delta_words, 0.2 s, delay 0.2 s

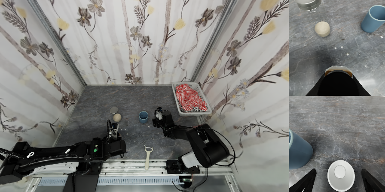R 119 764 391, -28 65 71, 93 0 37, 86. L -175 684 211, 7 76 65, 99 3 -14, 43. Camera 804, 1 77 63, 100 -1 0

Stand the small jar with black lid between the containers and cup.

R right 1 down 4 near 3 tipnear 1 open 1 L right 3 away 1 tipright 1 close 43
